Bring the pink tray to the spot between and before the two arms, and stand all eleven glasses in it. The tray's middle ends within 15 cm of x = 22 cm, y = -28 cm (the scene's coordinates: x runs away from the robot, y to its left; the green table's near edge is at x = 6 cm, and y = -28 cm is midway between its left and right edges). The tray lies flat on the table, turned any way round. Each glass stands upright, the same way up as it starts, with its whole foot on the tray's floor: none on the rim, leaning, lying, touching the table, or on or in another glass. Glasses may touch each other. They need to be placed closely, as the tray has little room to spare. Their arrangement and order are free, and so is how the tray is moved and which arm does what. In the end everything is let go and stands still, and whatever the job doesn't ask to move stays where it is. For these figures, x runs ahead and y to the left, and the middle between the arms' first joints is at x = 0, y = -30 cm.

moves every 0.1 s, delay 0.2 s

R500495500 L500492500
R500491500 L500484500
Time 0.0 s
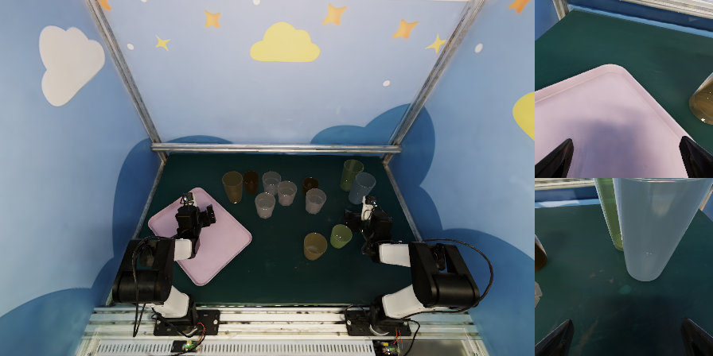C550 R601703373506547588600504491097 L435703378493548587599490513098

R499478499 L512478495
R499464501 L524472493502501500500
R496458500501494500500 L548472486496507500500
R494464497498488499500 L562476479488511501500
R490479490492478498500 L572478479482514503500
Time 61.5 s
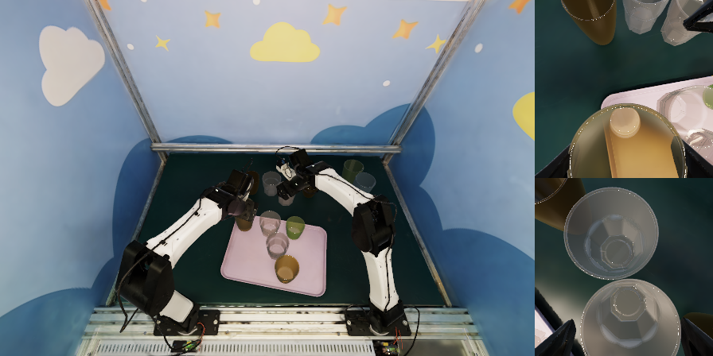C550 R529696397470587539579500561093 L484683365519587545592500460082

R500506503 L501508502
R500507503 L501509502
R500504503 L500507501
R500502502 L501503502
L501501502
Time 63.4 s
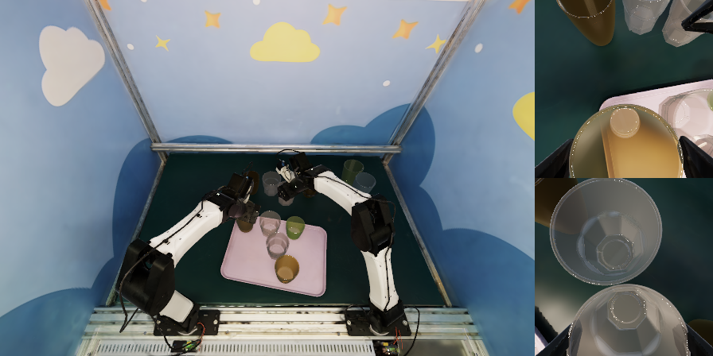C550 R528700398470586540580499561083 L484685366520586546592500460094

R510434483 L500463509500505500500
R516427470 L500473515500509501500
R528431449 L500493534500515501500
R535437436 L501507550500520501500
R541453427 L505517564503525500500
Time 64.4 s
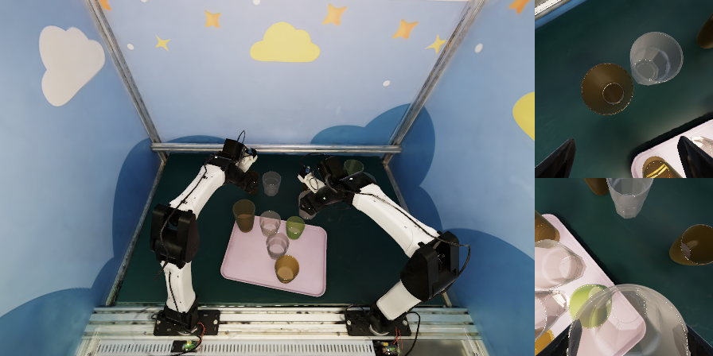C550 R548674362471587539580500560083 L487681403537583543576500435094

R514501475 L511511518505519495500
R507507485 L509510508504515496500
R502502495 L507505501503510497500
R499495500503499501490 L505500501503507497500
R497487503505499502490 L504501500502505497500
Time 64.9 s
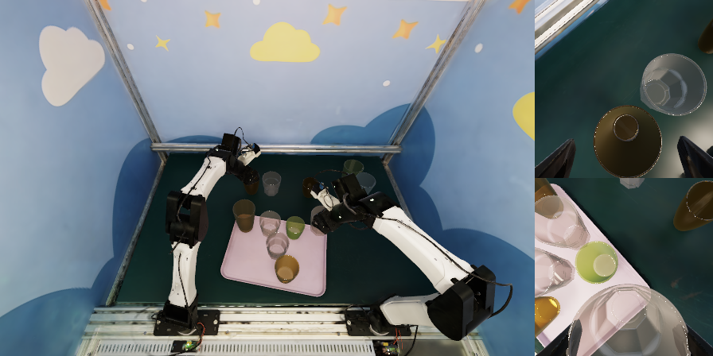C550 R555677350473589537581500559083 L490686413547579539563501422094

R497486503505499502490 L503502499501504498500
R497487503505499502490 L502503498501504498500
R497487503505499502490 L501503498500503498500
R497487502505499502490 L501502498500503499500
R498489502504499502490
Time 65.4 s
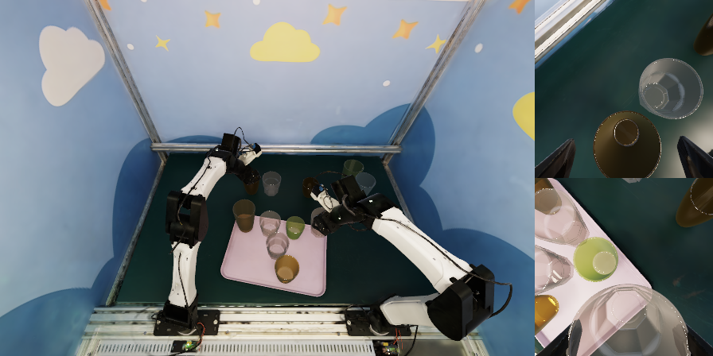C550 R555677350472588538581500559083 L491687413550578539561501421094

R499492502
R499495502
R498497501
R498498501
hold
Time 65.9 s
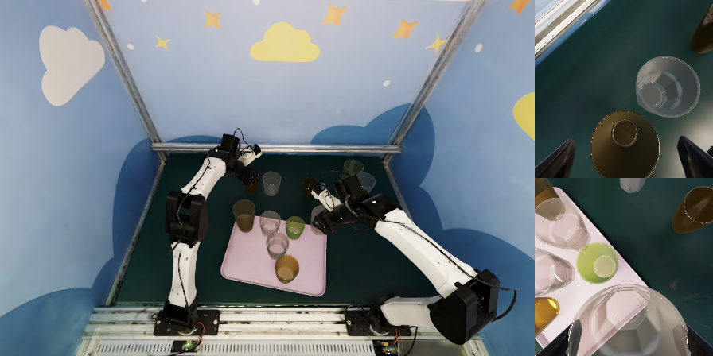C550 R554674351471586541580499559082 L491687413551577538559501419094

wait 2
R500516500 L499506501
R499531500 L498512501500499499500
R500544499 L498518501
R501541498 L498518500
R500533501 L499513501
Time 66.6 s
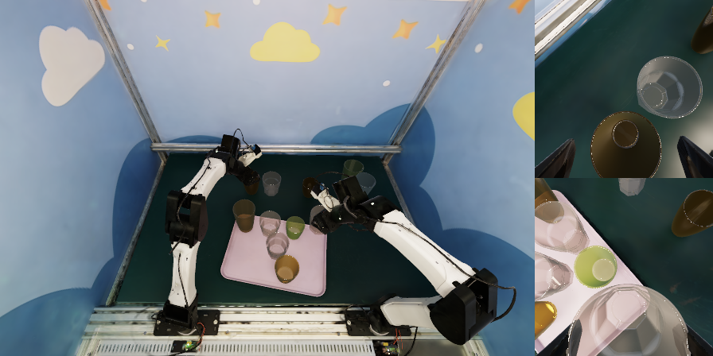C550 R554680351471586541580499559082 L491690413551577538559501420094

R498528503 L501510502
R498529501 L501511501
R500529499 L500510501
R500527499 L500510500
R501525498 L500510500
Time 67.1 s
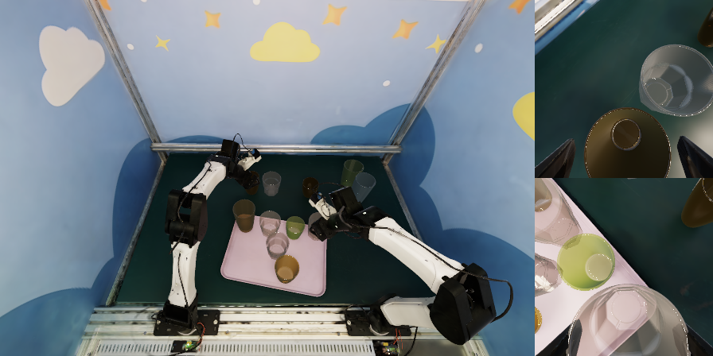C550 R554689351470585543580499559082 L491693413551577539560501420094

R501523497497500499490 L500510499
R501523497497500499490 L500510499
R501523496497500499490 L500510499
R502524495496500498490 L500510499
R502521494496500498490 L500509499
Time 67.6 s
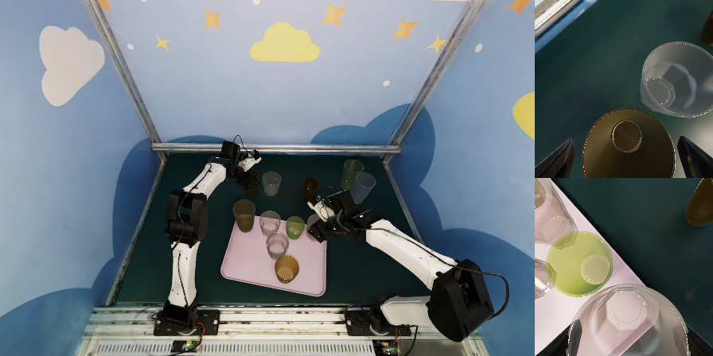C550 R554693352470585544581498559082 L491695413551576540560502420094

R502518495496500499490 L500509499
R503516494497500499490 L500509498
R503516493496500498490 L500508499
R503516493496500498490 L500508498
R503515493496500498490 L500508498
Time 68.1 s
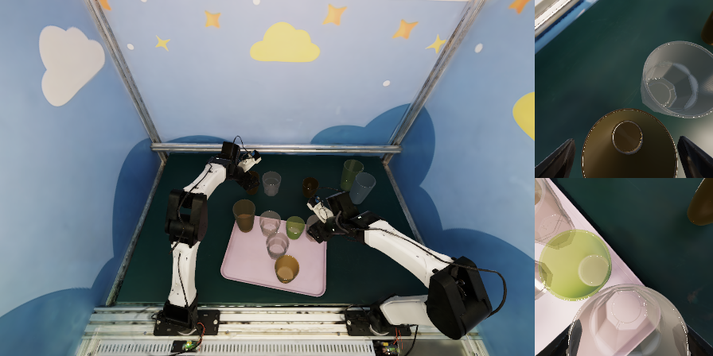C550 R554695352469585544581498559082 L491695414551576540560502420094

R503513494496500498490 L500508498
R502508496 L500506499
R501503498 L500503499
R501501498
R501501498
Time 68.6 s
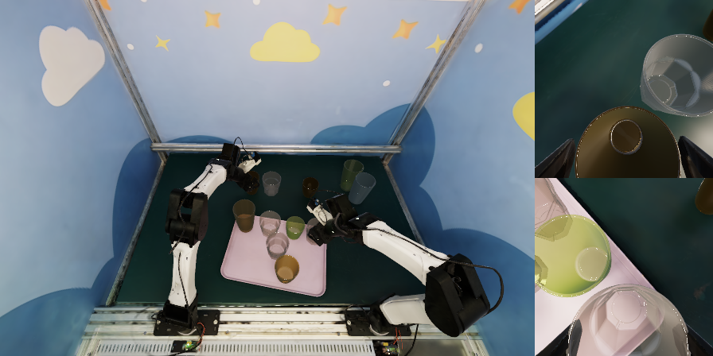C550 R554698351471586541581499559082 L491697413551577539559501420094

hold
hold
hold
hold
hold
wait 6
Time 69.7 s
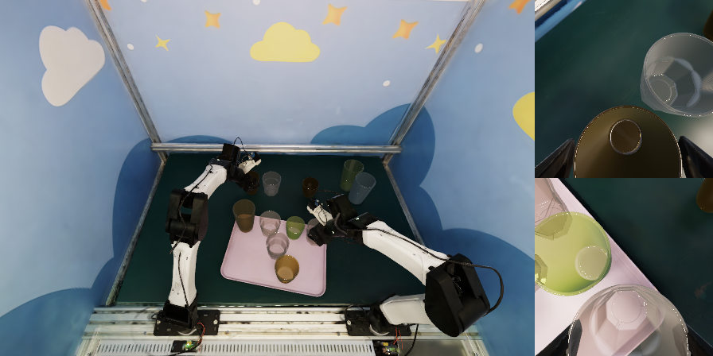C550 R554698351471587541581499559082 L491697413551577539560500420094

hold
R499500500500500501514 L500498500501500500469
R499499501500500501511 L500499500501500500469
R499499501500500501508 L500498501501500500484
L500498500500500500489
L500498500500499500489
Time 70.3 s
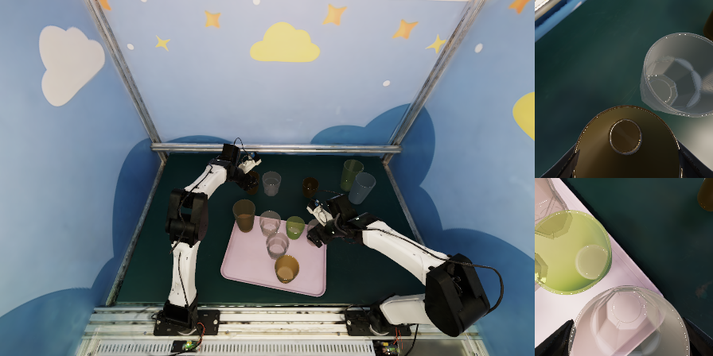C550 R554698350471587540580500559094 L491698413551576539560501420074

L500498500500500500489
R500494501 L500491500
R500488501 L500483500
R500472501 L499462499500499500490
R500456501 L500441499
R504446506502502500500 L500421491502497500490
R511446507501504500500 L500413479502495500490
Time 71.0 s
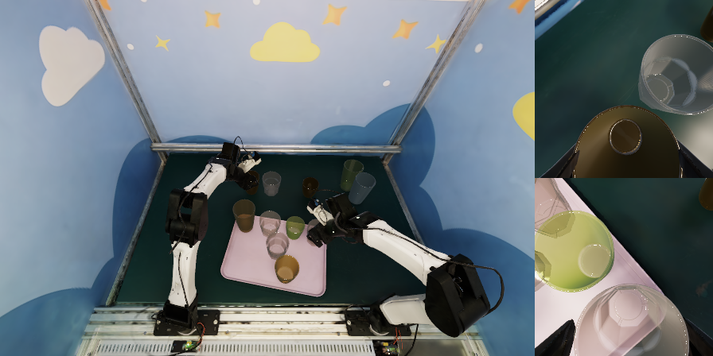C550 R554694351470587540580500560094 L491692413551577538560499420074

R527459515498507498500 L500420455500493501490
R539467523496508498500 L499424439500492501490
R549479533496508498500 L502435425500493501490
R552490539495507498500 L502449418499493501490
R552498541495505498504 L500464417499492501490
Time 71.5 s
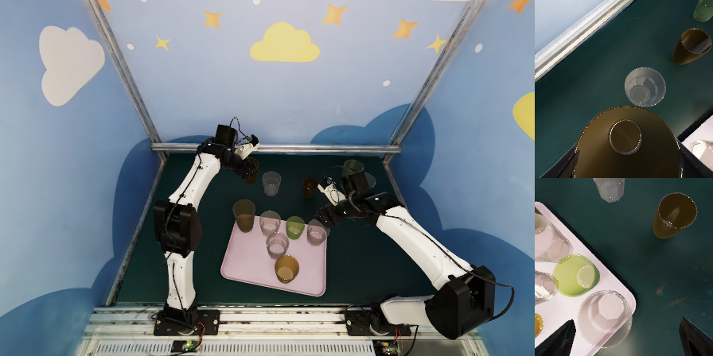C550 R564674361473584547586499550094 L491663399549575543565501424074

R551499543496504498500 L498472419498490501490
R549497545498504499500 L498478420499490501490
R550497546499504500500 L498480421500489501490
R549497546499504500500 L496495428500489501490
R549498545498505500500 L495507436499489501490
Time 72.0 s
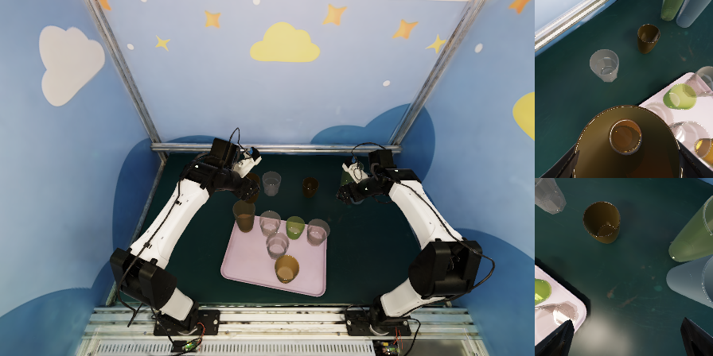C550 R588672380481586548592499539097 L492650363547576546570500428074

R543499540498504500500 L493529456499488502490
R538500534498504501500 L494544472500488502490
R528507523497503501500 L495550492501489501490
R520514516497502501500 L499545506504490500490
R510518507496501501500 L502525514507492498490
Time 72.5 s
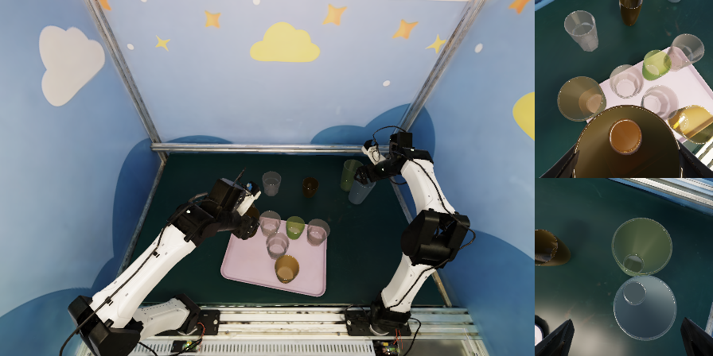C550 R608671398486585551595498530097 L490665339541580544574499433074

R504518503497500501500 L504511516509495497490
R502512502 L505496514509497496490
R501509501 L505490512508498496490
R501507501 L503489510507498497490
R501506501 L502491508506498499490
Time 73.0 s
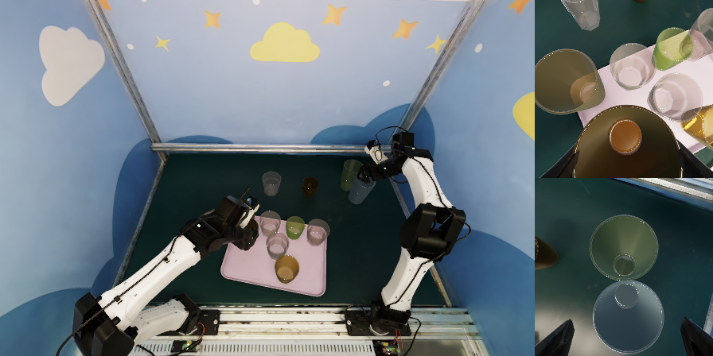C550 R610675399486586549596499529097 L490675341539579547578499437074

R501505501 L501493506505498499490
R501505501 L500493506504498500490
R501505501 L501494505504499500490
R501505501 L501496504
R501505500 L501497502
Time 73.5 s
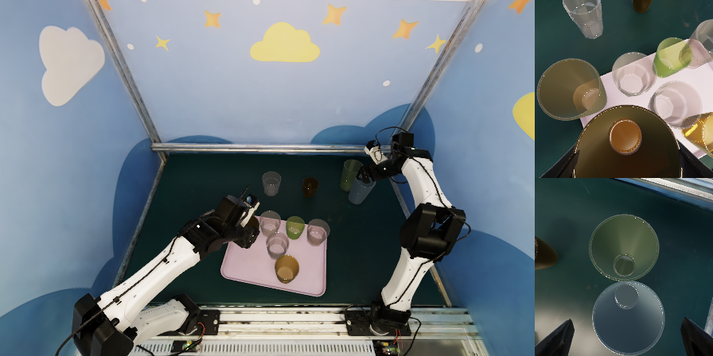C550 R610675399486586549596499529097 L490673342539577550578500438074

R501505500 L500498501
R501503500
hold
hold
hold
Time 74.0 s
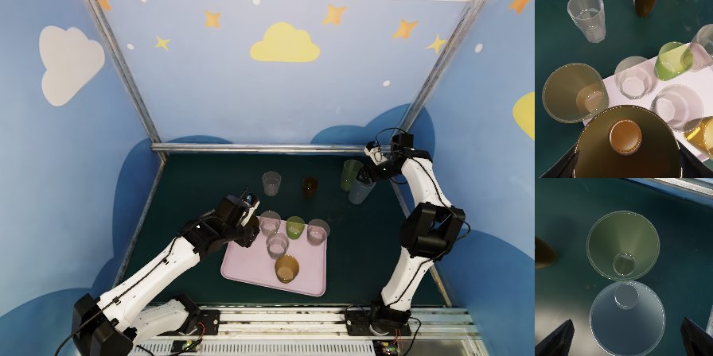C550 R610677399485586548596500529097 L490673343539576552579501438074

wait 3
R500505501 L500515500
R500512501 L500530500499500500490
R499517501 L500541499
R499515501 L501533501
R500510503 L503524503
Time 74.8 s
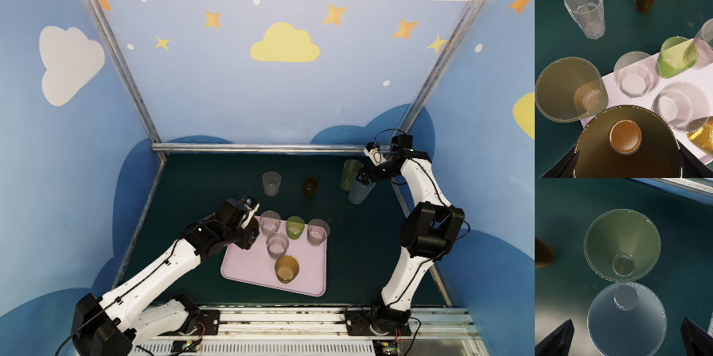C550 R610680399485587547596500529097 L489681342538578550579501438074

R500508503 L505518505502500497490
R499509502 L504520504
R499509501 L503519503
R499506501 L503517503
R499505501 L503515503
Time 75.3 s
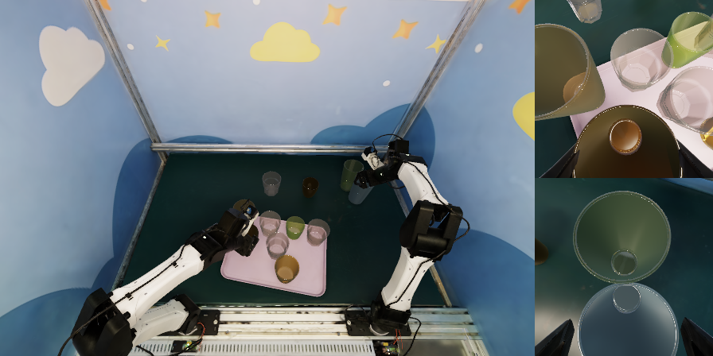C550 R610684400485587548596500529097 L489689342539577551579501438074

R499504500 L502515502
R499503500 L502514501
R499503500 L502515500
R499503500 L501515500
R499502500 L501513500
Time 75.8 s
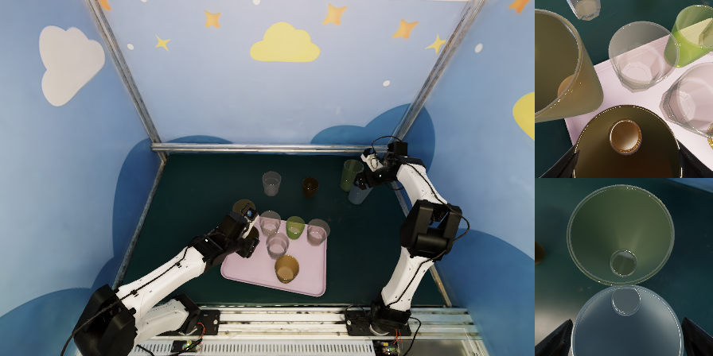C550 R610686400485586548596500529097 L490693343539576552579501438074

L501510500
L501507500
R499501499 L501507500
R499501499 L500507499
L500507499
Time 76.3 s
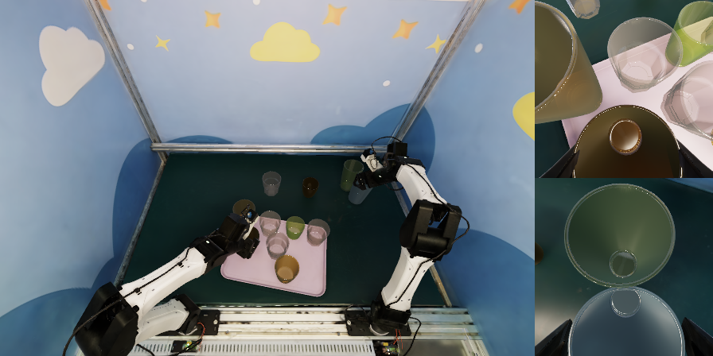C550 R610687400485586549596500529097 L490694343540575552579501438074

L500504498
L500502499
hold
hold
hold
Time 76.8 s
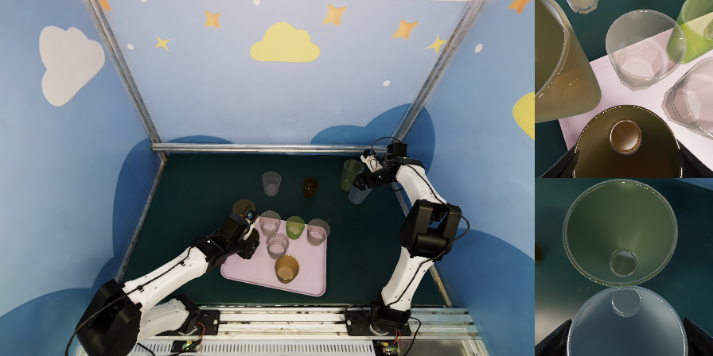C550 R610687400485586548596500529097 L490696343539576551579501438074

hold
R500499499500501500473 L500500500500500500514
R500499499500501499473 L500500500500500500512
R500499500500500499485 L500500500500500500509
R501498500501501499489
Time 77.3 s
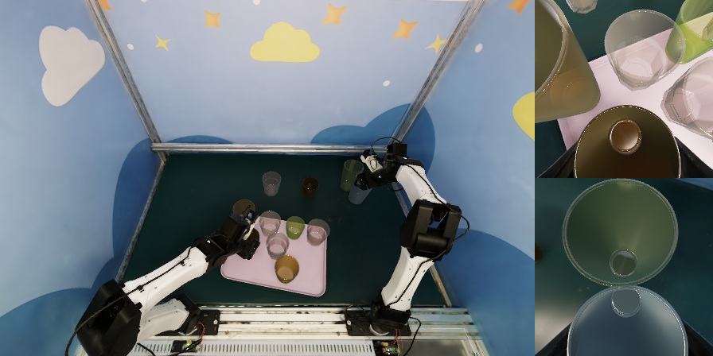C550 R610687400485586548596500529082 L490696343540576551579501438086

R501498500501501499488
R501498500501501499488
R501491500 L499494499
R501484500 L499487499
R496468495 L499466499
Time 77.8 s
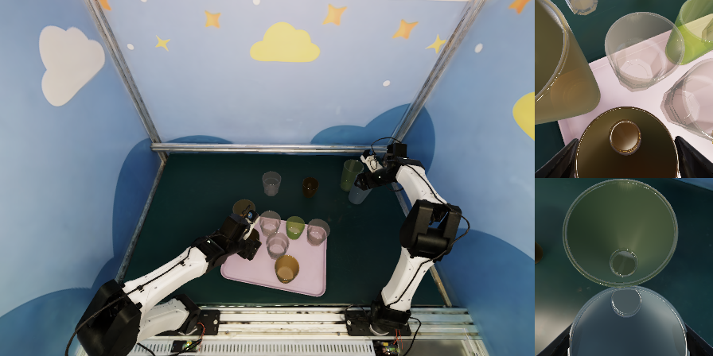C550 R610687400485586548596500529082 L490696343540576551579501438086

R491453490 L500444500
R474443477 L501431503
R459439462 L499435501500501500500
R445445447 L500458511497502503508
R441457439 L501475523495502504508
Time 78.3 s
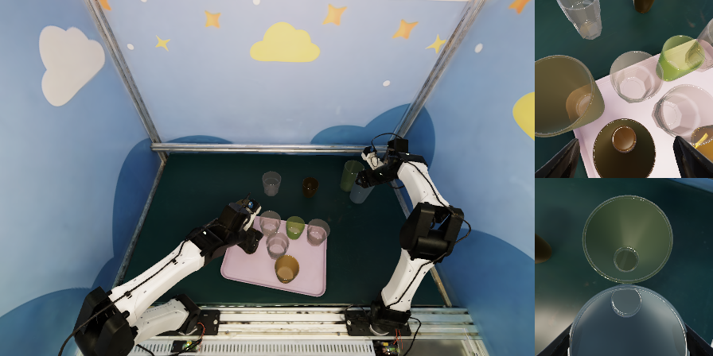C550 R605677395487587548596498529082 L493676345543573554578500438086

R442470437 L508494546495503505509
R445477439497503502490 L515502561496504504505
R447477441498504502490 L521505572499505503500
R448476441498505501490 L525502577502506501500
R449476440499506501490 L527499580505507499500
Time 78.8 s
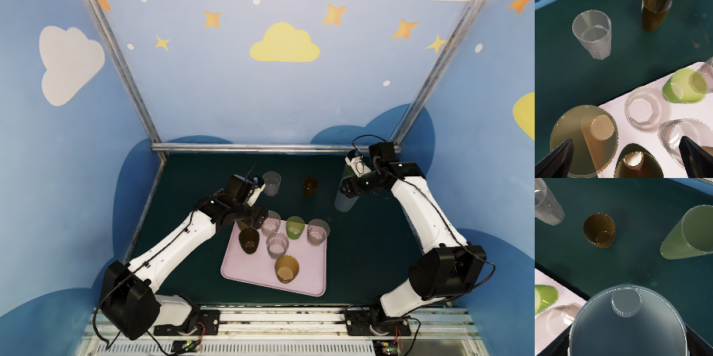C550 R578663371484586549594498534082 L497674364538579548579499439097

R450476440499507501490 L527496582505507498500
R453479441498508500490 L526496581505506498500
R455480442498509500490 L525498578504506499500
R461486450499510500490 L519503563502506500500
R466492457501510500490 L514508551500505501500
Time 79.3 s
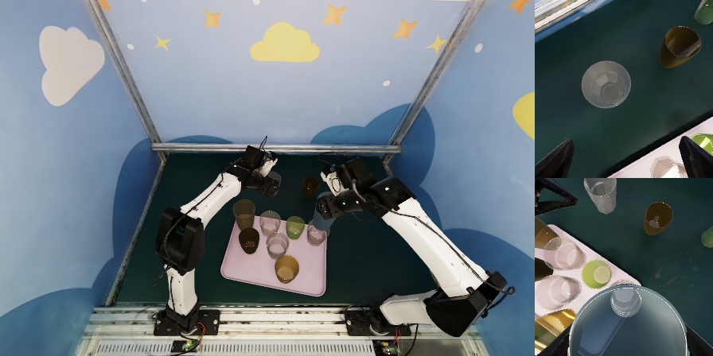C550 R551655346482587546593499537082 L509677399542576549576500435097

R479508472502511500490 L507520528499505502500
R488520483503510500490 L502528514498504502500
R497524495503510500490 L499529502498503502500
R499516503504508501490 L499524502
R497500508506506504490 L499516504
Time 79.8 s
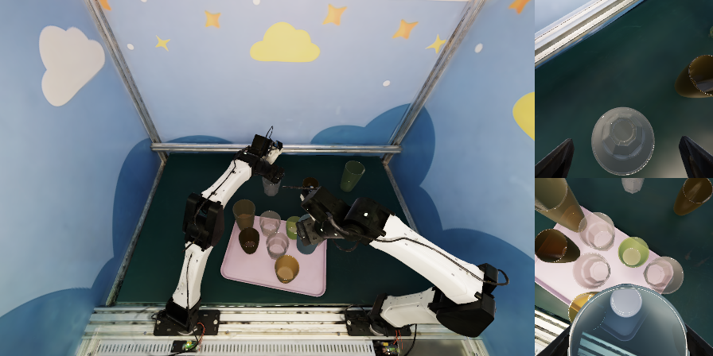C550 R540662330487589543594498534082 L514684412543577547574500433097

R496492509506504505490 L500507504
R497490507506502504490 L500502505
R498490506505502502490 L499502504
R499492505504501501490 L499503502
R500492505504501501490 L498504502
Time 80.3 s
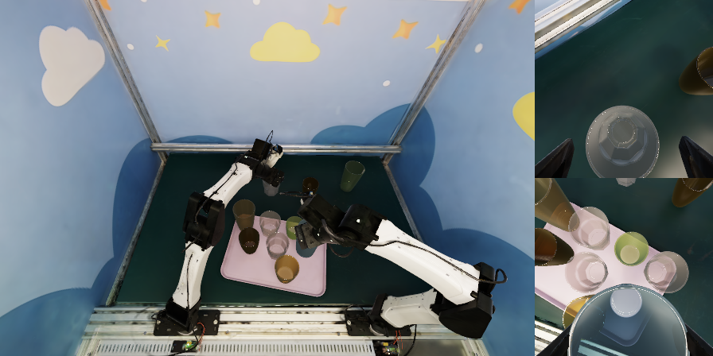C550 R540664331486588545595499530082 L514687412543576548574500433097

R499493504503501501490 L498504502
R499493503503501501490 L498504501
R499494502 L499503500
R499495502
R499495501
